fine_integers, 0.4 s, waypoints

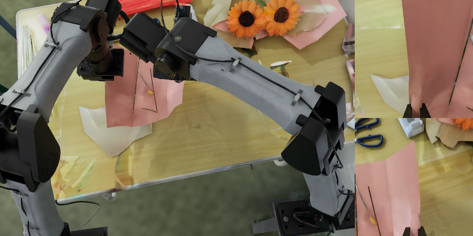R 357 -24 190, 49 -15 -86, -24 -97 3, 8. L 385 161 120, 8 5 -100, -12 -99 -6, 8. Camera -25 22 852, 36 -3 -93, -13 -99 -2
35743,-2392,19018,29232,-3361,7890,847,38533,16149,12038,-30812,1946,-1199,840

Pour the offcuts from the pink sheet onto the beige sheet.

36191,-2046,19018,28838,-3223,8069,218,38661,17141,11838,-30799,1645,-1529,208
